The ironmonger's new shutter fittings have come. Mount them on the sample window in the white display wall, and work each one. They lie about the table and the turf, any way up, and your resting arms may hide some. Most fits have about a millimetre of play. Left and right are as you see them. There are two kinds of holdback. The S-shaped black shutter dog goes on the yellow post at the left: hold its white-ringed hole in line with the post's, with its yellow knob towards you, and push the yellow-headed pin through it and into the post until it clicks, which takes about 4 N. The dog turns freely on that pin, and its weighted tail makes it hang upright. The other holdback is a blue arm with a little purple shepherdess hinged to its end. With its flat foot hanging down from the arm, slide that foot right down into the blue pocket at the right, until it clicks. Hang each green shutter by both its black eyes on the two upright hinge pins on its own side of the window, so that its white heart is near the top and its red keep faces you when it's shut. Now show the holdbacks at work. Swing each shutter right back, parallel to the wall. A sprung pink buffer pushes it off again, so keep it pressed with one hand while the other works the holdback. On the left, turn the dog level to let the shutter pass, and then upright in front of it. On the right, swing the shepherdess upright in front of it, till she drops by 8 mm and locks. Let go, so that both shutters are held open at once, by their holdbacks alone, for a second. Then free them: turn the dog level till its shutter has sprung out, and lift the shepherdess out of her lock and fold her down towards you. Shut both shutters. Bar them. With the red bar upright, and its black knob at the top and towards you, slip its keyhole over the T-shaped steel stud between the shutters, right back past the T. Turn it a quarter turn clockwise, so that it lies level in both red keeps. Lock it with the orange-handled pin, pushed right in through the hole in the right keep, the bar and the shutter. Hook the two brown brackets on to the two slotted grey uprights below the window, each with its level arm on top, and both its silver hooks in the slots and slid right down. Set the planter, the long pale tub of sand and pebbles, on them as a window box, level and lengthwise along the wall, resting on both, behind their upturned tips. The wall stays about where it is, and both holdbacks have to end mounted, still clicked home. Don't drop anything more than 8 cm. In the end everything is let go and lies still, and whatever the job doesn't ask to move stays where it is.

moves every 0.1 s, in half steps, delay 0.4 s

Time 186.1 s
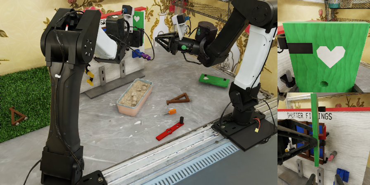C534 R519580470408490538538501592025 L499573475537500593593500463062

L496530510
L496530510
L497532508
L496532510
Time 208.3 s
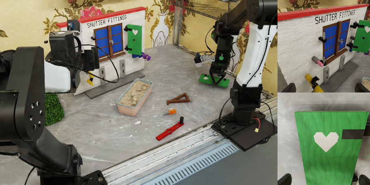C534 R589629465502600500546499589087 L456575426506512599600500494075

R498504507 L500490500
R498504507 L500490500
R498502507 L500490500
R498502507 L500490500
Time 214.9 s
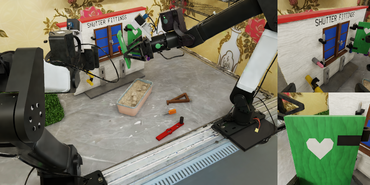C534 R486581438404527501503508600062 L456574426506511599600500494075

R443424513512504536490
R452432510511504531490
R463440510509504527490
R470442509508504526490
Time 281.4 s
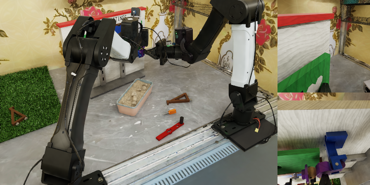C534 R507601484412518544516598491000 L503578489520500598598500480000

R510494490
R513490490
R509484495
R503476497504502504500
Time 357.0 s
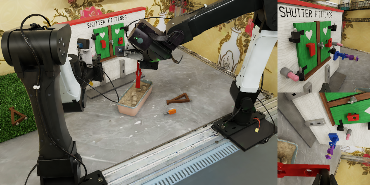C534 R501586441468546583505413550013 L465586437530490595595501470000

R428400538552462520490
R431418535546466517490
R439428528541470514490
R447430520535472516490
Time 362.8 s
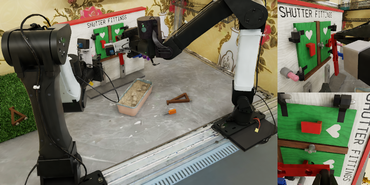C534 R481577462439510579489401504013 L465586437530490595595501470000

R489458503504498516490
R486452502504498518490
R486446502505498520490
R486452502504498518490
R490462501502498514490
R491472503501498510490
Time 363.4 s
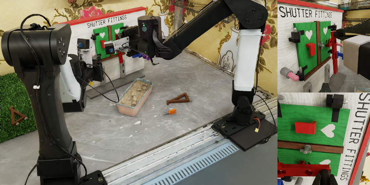C534 R481575462439507579492400503013 L465586437530490595595501470000

R493476501501498507490
R493478501501498507490
R493478501501498507490
R493478501501498507490
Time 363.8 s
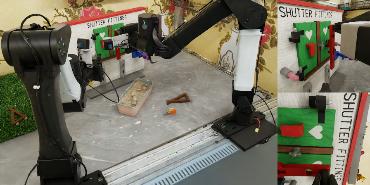C534 R480572463439503579497400501013 L465586437530490595595501470000

R492478500501498507490
R493478501501498507490
R493480501503498506490
R494484500
R494486500
R494486500
R494488500
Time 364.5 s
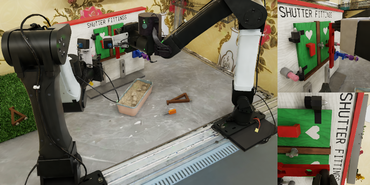C534 R480571463439502579498400501013 L465586437530490595595501470000

R494488500
R494488500
R494488500
R494488500
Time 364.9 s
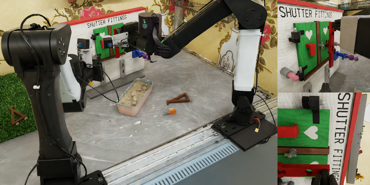C534 R480570463439501579499400500013 L465586437530490595595501470000

R494490500
R496492501
hold
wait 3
R496498504
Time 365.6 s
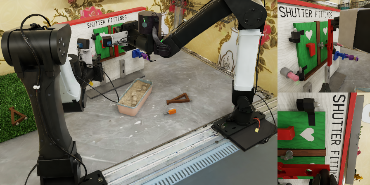C534 R479569463438500578500400500013 L465586437530490595595501470000

R491500508
R490500510
R493502507
R497502503
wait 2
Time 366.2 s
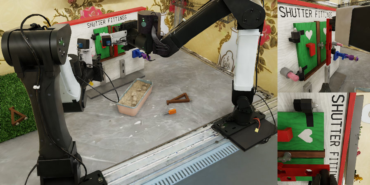C534 R478569464438499579501400500013 L465586437530490595595501470000

hold
R496502504
R491502508
R491504508
R494506506
R499508501
R500506500
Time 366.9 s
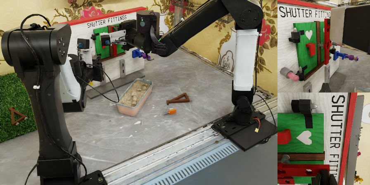C534 R477568465438499578501400500013 L465586437530490595595501470000

hold
R500504500
R500504500
R500504500
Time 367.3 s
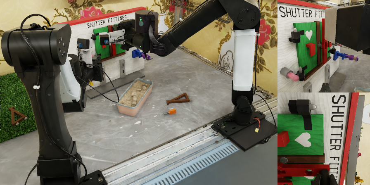C534 R476569466438499578501400500013 L465586437530490595595501470000

R500504500
R500504500
R500504500
R500504500
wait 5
R497500503
R493500507
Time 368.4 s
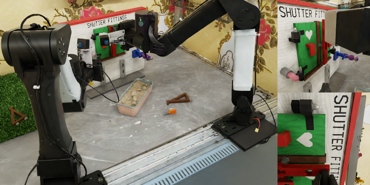C534 R476569466438500578500400500013 L465586437530490595595501470000

R493500507
R496502504
hold
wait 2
R496500504
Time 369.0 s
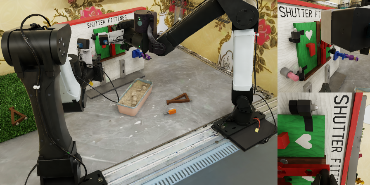C534 R475569467438500579500400500013 L465586437530490595595501470000

R491500508
R490500512
R490500512
R491500511
R490500510
R494500506
R496500504
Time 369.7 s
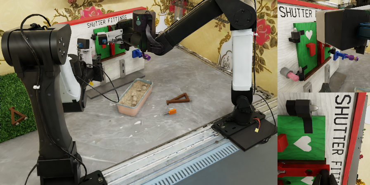C534 R474569468438500579500400500013 L465586437530490595595501470000

R496502498
R499502493
R497502494
R497502494
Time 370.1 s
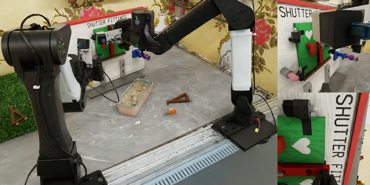C534 R474569469438500579500400500013 L465586437530490595595501470000

R497502494
R497502494
R499502496
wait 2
R510502507488498514490
R518502516481496526490
R522504518472494538490
R524504519468492545490
R525506520463492549490
R525508520462494550490
R525510520462494550490
R525512520461494551490
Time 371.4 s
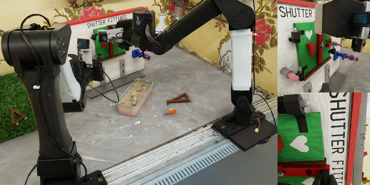C534 R475569470438500579511401509013 L465586437530490595595501470000

R524514519461494551490
R524516519461496551490
R522518518462496550490
R522520518462496550490
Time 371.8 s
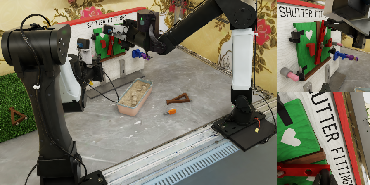C534 R479570473438500578532408525013 L465586437530490595595501470000

R521522516462496550490
R519524515462496550490
R518526513463498551490
R517528512463498551490
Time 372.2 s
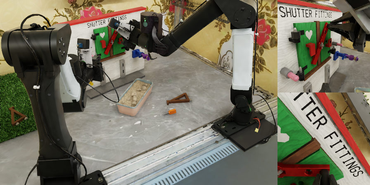C534 R481572475438500578548421538013 L465586437530490595595501470000

R514530512463498551490
R512530510462498550490
R511532509462498550490
R510532507462498550490
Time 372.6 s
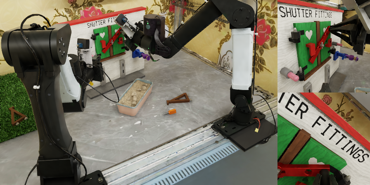C534 R484575477437500578563441550013 L465586437530490595595501470000

R507530507463498549490
R506528506466498543490
R504524504472498538490
R503522503475496535490
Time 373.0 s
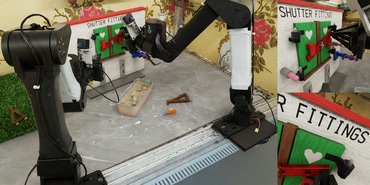C534 R485579478438500578574466558013 L465586437530490595595501470000

R501522501477496533490
R501512501485498519490
R501502501496498507490
hold
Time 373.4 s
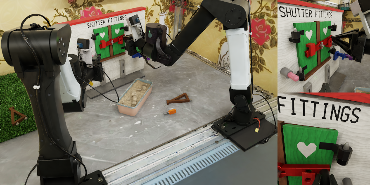C534 R486583479438500579578490562013 L465586437530490595595501470000

hold
hold
hold
R499500499500498500514
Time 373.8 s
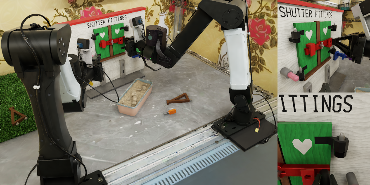C534 R486584479438500578578500562013 L465586437530490595595501470000

R497502497500500500509
R497500497500500500507
R496500496
R513502479
R528504462
R542506446
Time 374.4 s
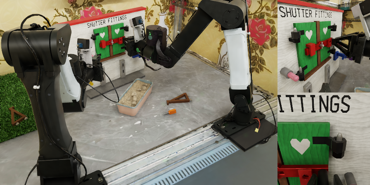C534 R486584479439499579579500561022 L465586437530490595595501470000

R551496438
R559476441500490497513
R568470444499478490513
R571480441498468480507
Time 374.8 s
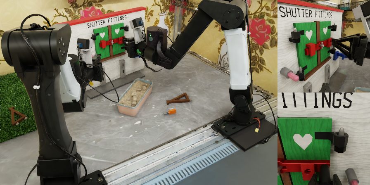C534 R487587477438501578578499562021 L465586437530490595595501470000

R567500437495460472500
R561532434491454464500
R557556426488450459500
R557570421485448456500
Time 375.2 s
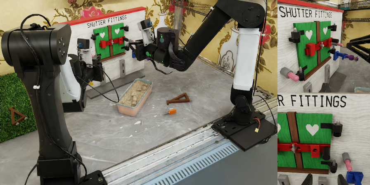C534 R497581466432502573573499568033 L465586437530490595595501470000

R557574415487448454500
R557580412485446456500
R560588409485446456500
R562596408484446454500
